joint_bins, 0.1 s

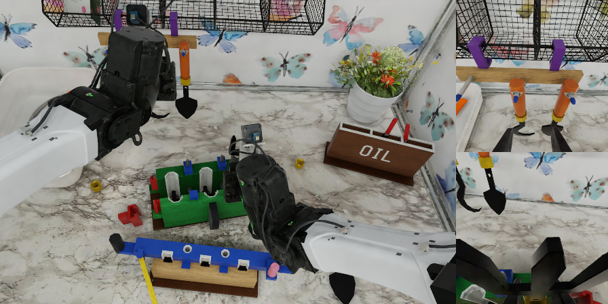R joints 40 96 47 22 27 13, 393 -76 140, 90 16 -40, 17 -99 -1, 31. L joints -31 106 91 -10 -27 -14, 506 94 277, 93 -1 -36, -1 -100 2, 38. Camera 1 -4 698, 59 -7 -80, -3 -100 6

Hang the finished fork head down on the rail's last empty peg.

128 128 128 128 128 128 74 128 128 128 128 128 128 101
